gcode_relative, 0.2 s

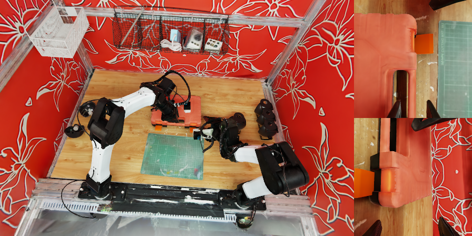R 336 -141 93, 75 50 -43, 49 1 87, 61. L 355 3 90, 0 -50 -86, -100 -1 0, 28. Camera -153 -9 897, 54 1 -84, 6 -100 2

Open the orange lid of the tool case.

T1 G91 G1 X0.3 Y-0.1 Z-0.4 A-0.1 B-0.1 C0.1 S60.1
T2 G91 G1 X0.0 Y0.0 Z0.0 A0.0 B0.0 C0.0 S29.3
